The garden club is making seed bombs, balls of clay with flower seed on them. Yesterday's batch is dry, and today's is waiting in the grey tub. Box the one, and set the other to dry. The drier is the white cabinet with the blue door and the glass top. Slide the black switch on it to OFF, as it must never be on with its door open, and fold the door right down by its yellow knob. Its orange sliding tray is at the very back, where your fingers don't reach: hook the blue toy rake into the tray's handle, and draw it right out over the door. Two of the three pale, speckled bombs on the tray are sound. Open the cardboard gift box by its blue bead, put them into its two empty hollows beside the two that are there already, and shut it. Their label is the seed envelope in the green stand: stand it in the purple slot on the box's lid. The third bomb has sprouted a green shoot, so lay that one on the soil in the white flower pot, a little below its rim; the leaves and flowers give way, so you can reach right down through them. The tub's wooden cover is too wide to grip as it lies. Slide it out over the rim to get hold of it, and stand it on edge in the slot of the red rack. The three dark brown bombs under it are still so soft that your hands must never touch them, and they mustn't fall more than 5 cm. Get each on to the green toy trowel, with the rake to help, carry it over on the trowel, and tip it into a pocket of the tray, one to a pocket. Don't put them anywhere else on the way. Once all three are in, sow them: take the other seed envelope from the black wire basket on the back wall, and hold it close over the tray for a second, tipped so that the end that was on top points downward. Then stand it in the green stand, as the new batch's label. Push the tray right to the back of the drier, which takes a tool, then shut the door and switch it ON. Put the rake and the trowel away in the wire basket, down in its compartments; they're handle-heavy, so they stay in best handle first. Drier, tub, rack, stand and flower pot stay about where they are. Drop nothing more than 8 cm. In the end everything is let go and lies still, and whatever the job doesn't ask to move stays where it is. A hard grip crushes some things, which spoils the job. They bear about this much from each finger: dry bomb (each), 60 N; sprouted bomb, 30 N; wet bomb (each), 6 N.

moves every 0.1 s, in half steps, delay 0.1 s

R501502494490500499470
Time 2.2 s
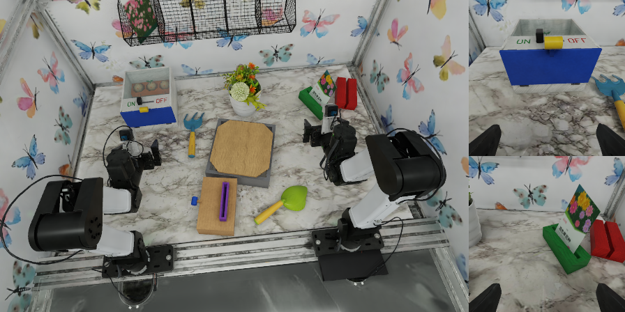C560 R569691398492526596599496509095 L420692376493531595600500507095

R501502488482500498470
R501484490482502498484
R498464498486502501500
R498466504484504501500
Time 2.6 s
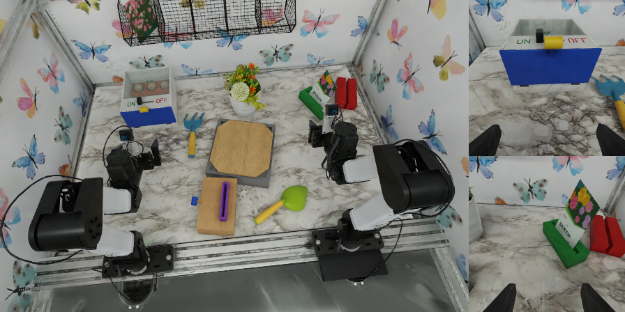C560 R569690397492531595599496509065 L420692376493531595600500507095

R498474504480504500500
R498482504476504498500
R500486504472506497500
R499486506470506497500
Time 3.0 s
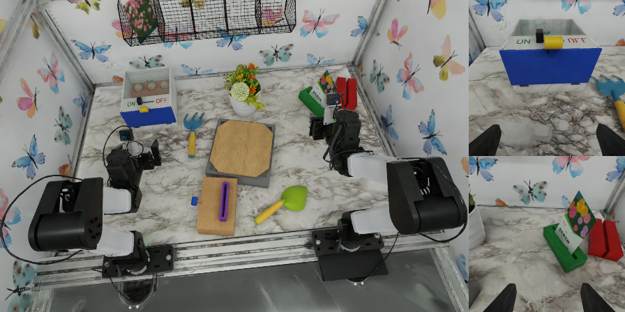C560 R568683398493537593600496509065 L420692376493531595600500507095

R499486508468506499500
R499490508466508499500
R499494506464508499500
R497502508460508498500
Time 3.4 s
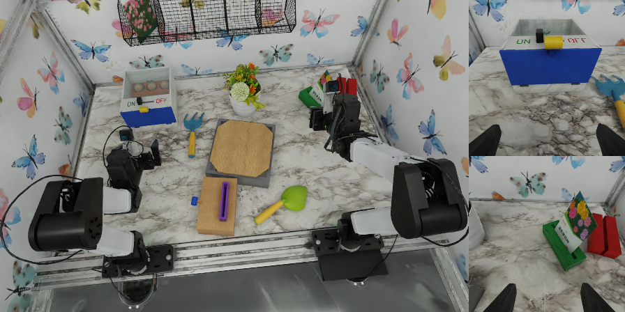C560 R568679402495548587600496508065 L420692376493531595600500507095

R499510508456508496500
R499514506454508496500
R500512504454508496500
R500510504454508496500
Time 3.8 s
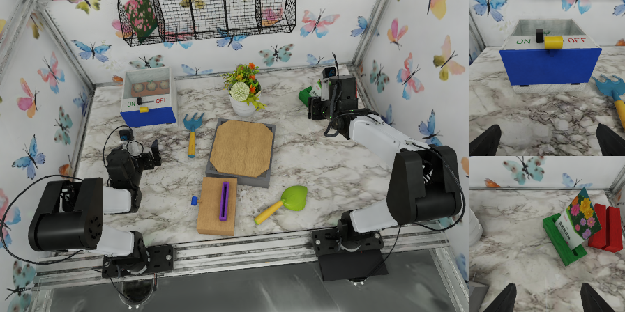C560 R567677406498563578600497506065 L420692376493531595600500507095

R498508502454508496500
R496496518464506497500
R493484531474506498500
R496488520482504498500
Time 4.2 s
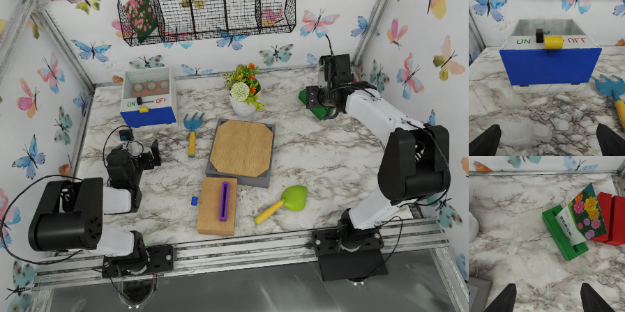C560 R566676411500576566600497504065 L420692376493531595600500507095

R500496504488504499500
R501506488490502497500
R501504490492502497500
R500500496
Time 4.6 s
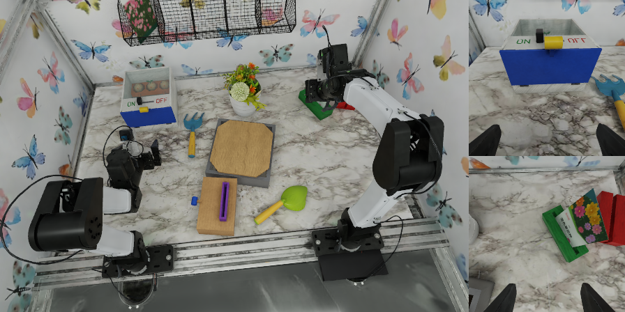C560 R565675413500579561600497503065 L420692376493531595600500507095

hold
R500496502
R500494502
R500494502
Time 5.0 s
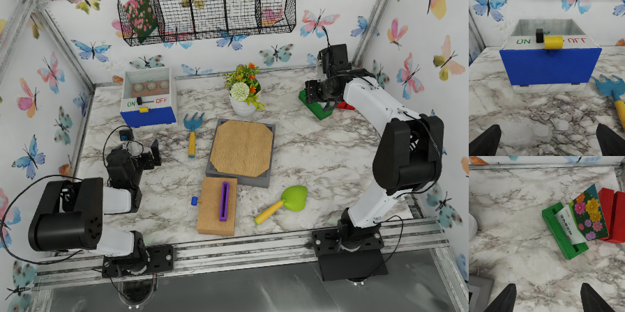C560 R566675412501580560600497503065 L420692376493531595600500507095

hold
hold
hold
hold
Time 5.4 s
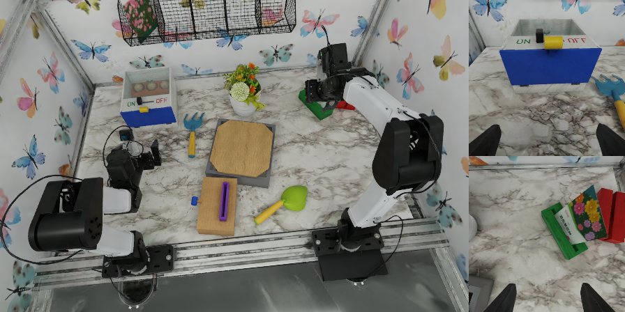C560 R566675412501580560600496503065 L420692376493531595600500507095

hold
hold
hold
L501502494490500499470
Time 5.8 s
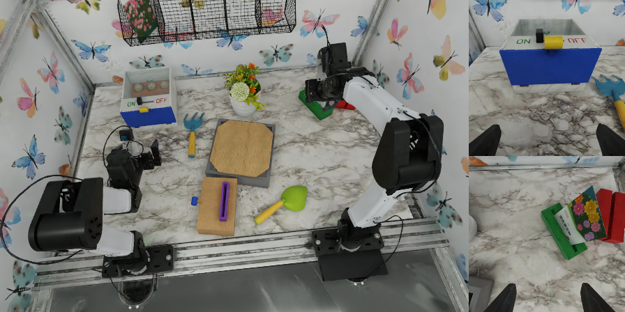C560 R566675412502580560600496503065 L420692376493531595600500507095

L501504488482500498470
L501484490482500498484
L500466500486498499500
L500466504484498499500
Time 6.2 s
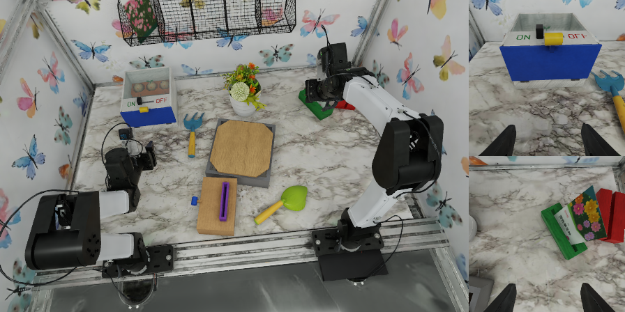C560 R566675412502580560600496503065 L420690375493536593600500507066

L498476504480498498500
L498484504476496498500
L498486504474496498500
L497486506472496497500
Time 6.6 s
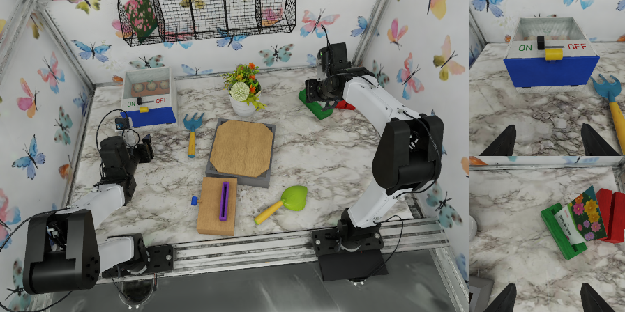C560 R566675412502580560600496503065 L420684377493542590600501508066

L499484508470496495500
L499488508466494495500
L501494510464494495500
L501508508458494496500
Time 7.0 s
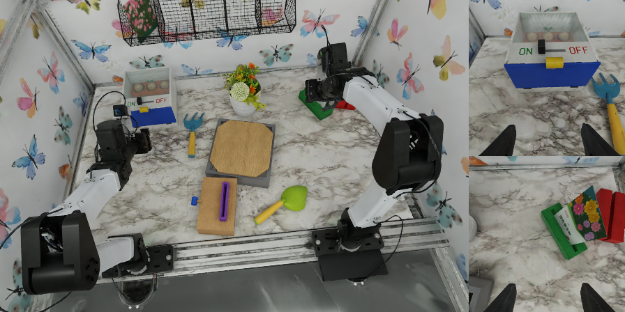C560 R566675412502580560600496503065 L420679380492552585600500509066

L499514506456494496500
L499512506454494496500
L499508506456494496500
L501508506456494496500
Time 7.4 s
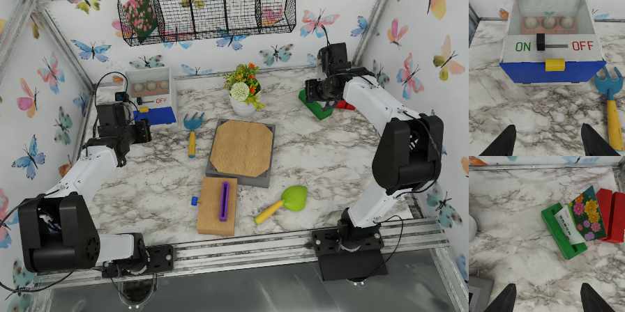C560 R566675412502580560600496503065 L420679384492568573599500510066

L502510504454494496500
L500506504464494497500
L500502504474496498500
L500500500484496499500
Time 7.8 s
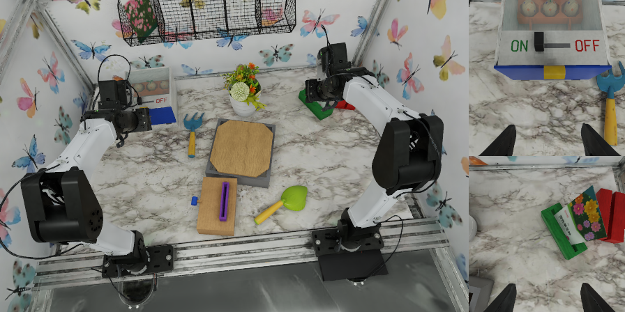C560 R566675412502580560600496503065 L420678388493579561599500512066

L500498504490496499500
L499494508492498499500
L499492512494498499500
L499490516
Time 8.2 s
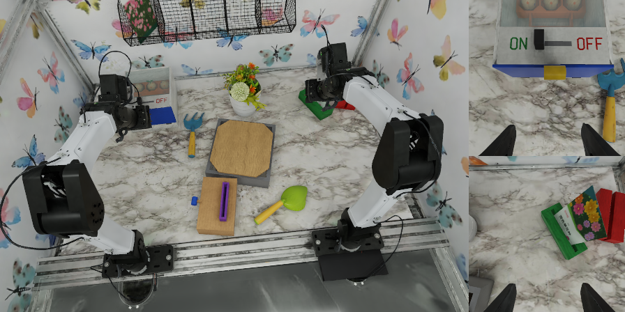C560 R566675412502580560600496503065 L420678389493582557599500513066

L501490514
L501494508
L500496504
hold
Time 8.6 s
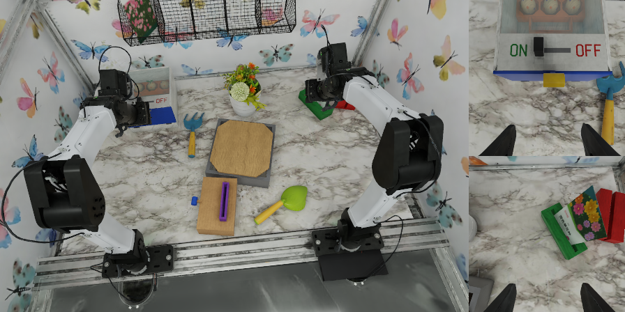C560 R566675412502580560600496503065 L420677391493583556599500513066

L500496502
L500496504
L500496504
L500496504
L500496504
L500496504
L500496504
L500496504
L500496504
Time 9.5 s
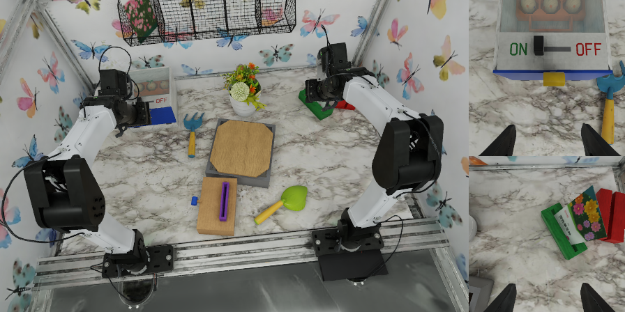C560 R566675412502580560600496503065 L420677391493583556599500513066

L500498502
hold
hold
hold
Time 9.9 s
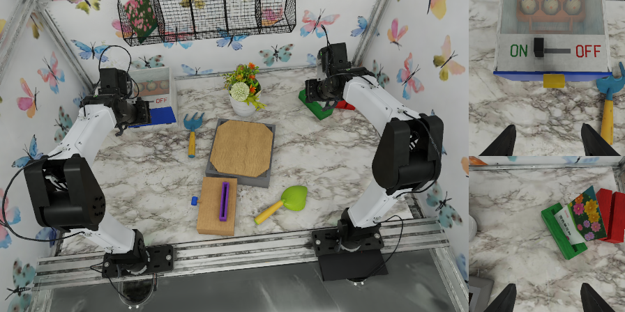C560 R566675412502580560600496503065 L420676391493583555599500513066

L497500528
L495502554498500502500
L491502577
L488502581
L487504577
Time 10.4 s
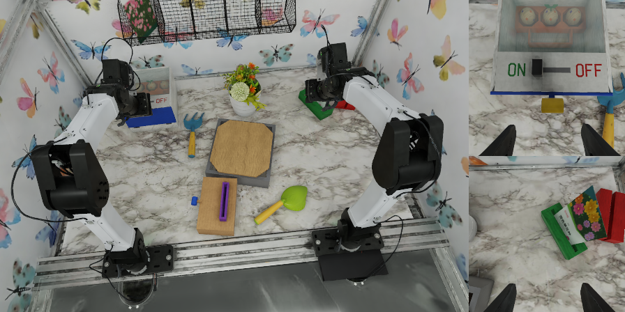C560 R566675412502580560600496503065 L419676401492583555599500513066

L487504577502500500500
L488516561
L490528547502502500500
L489538533
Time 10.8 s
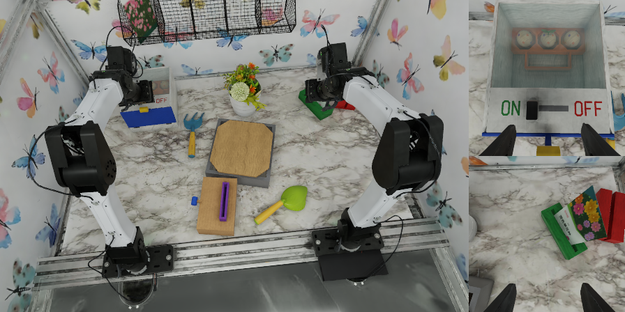C560 R566675412502580560600496503065 L419678413492583555599500513066

L489538531
L489532527
L490528521504500500500
L491518513
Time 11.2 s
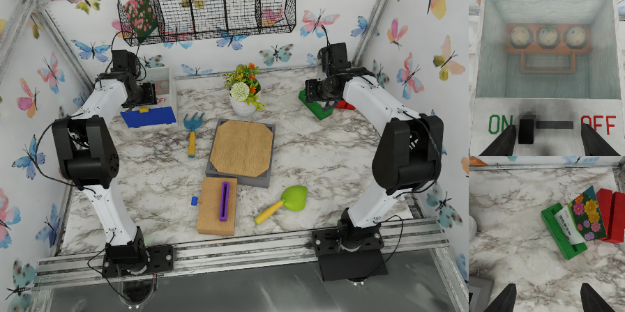C560 R566675412502580560600496503065 L418684417492584554599500513066

L491516505
L492512503
L490512501
L502514502498498500500
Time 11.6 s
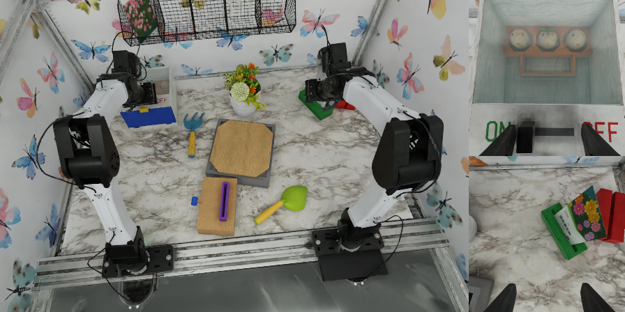C560 R566675412502580560600496503065 L418685418492583555599500513066

L514514503
L528514505
L538510506
L546504506
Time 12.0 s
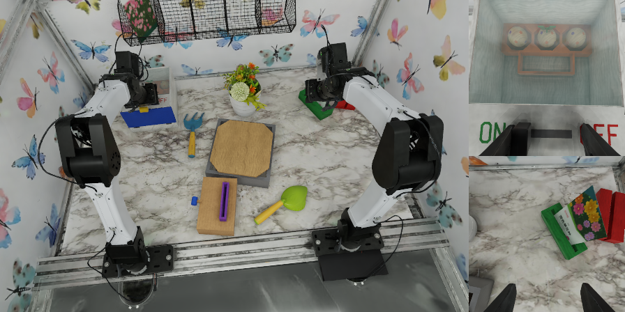C560 R566675412502580560600496503065 L420686418491583554599501515066

L552502507
L558502507
L560502508
L560502508
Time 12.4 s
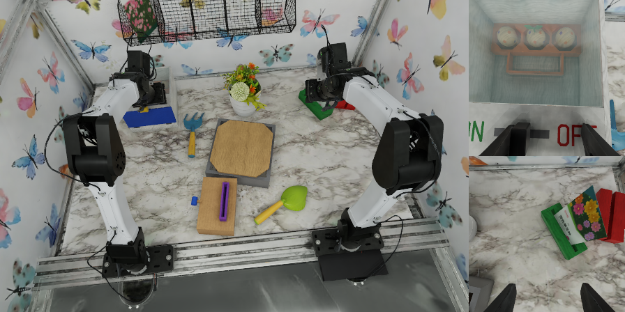C560 R566675412502580560600496503065 L426686419489583554599503516066

L560502508
L548502506
L548500506501506494500
L548500506501510492500
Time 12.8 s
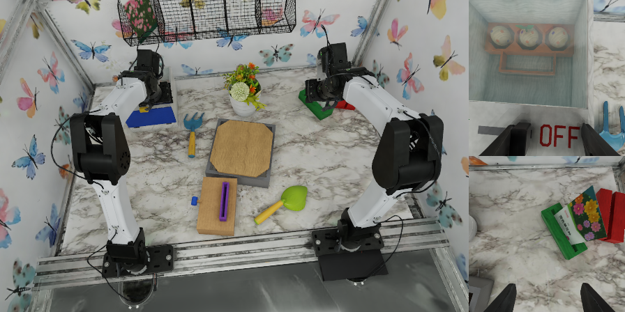C560 R566675412502580560600496503065 L429686419486583554598505519066

L548500504501512492500
L546500502501514492500
L542498500501516492500
L528488497499516492500
L514476495499516492500
L501464492501516492500
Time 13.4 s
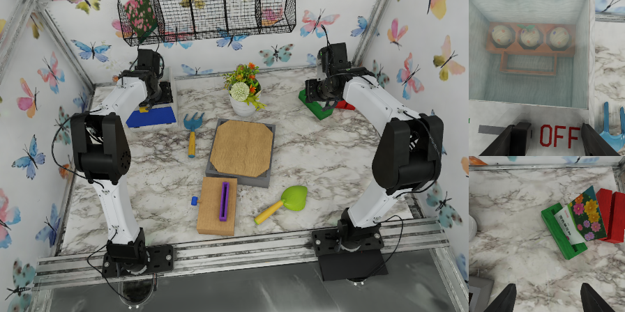C560 R566675412502580560600496503065 L429686419485584553598505519066

L487454493503514492500
L480450482507510493500
L473442469509508495500
L470444453508506497500
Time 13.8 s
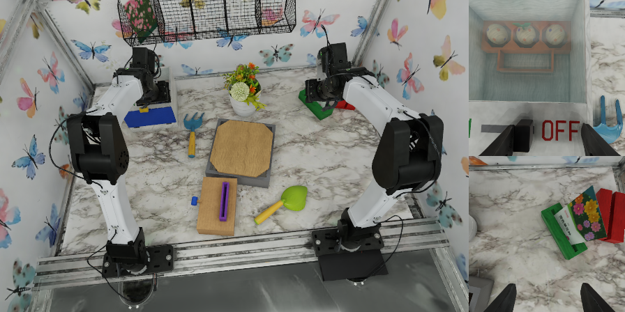C560 R566675412502580560600496503065 L428684418491585552599502514066

L475456441506506499500
L479472442504506500500
L483480450504506500500
L486482460504506500500
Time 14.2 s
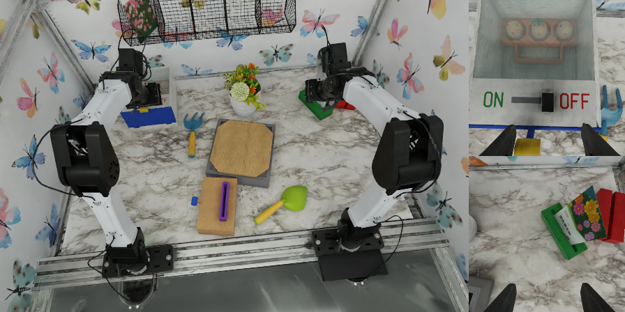C560 R566675412502580560600496503065 L424679410491584553599501514066

L488480477506504501500
L490480481506504501500
L490482481506504499500
L488484477506502499500
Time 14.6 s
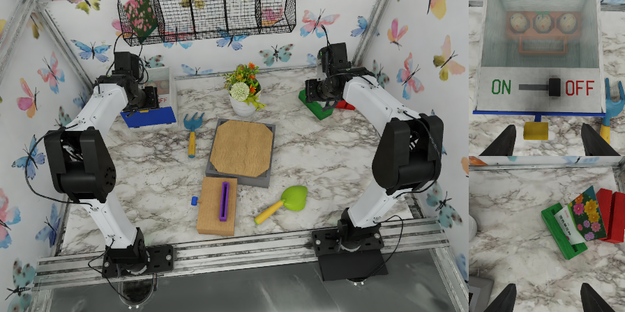C560 R566675412502580560600496503065 L423678406491585553599501514066

L488482479506502499500
L490478481508502501500
L490480481506504501500
L492482483506504501500
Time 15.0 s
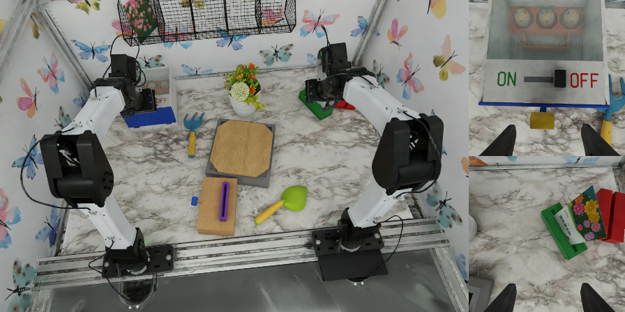C560 R566675412502580560600496503065 L422678403491585553599501515066

L491484487506502501500
L495488489506502501500
L495488491506504501500
L497486494506504499500
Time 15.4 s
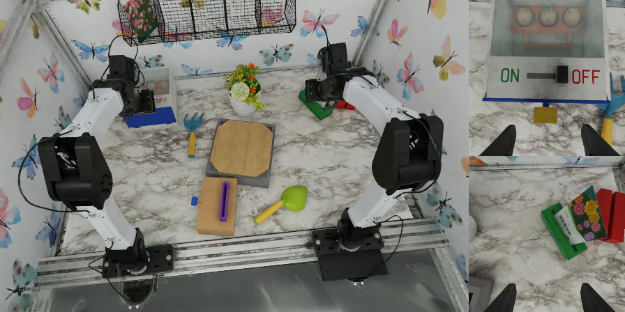C560 R566675412502580560600496503065 L421678402491585553599501515066

L496484496506504499500
L496484496506502499500
L496484496506502501500
L496484496506502501500
L496484496506502501500
L496484496506504499500
L496484496506504499500
L496484496506504499500
L496484496506502501500
L496484496506502501500
L496484496506502501500
L496484496506504501500
L498484496506504499500
L498484496506504499500
L496484496506504501500
L496484496506502501500
L496484496506502501500
L496484496506502501500
L496484496506504499500
L498484496506504499500
L496484496506504499500
L495492506508502501500
L495500516512502501500
L494510520510502501500
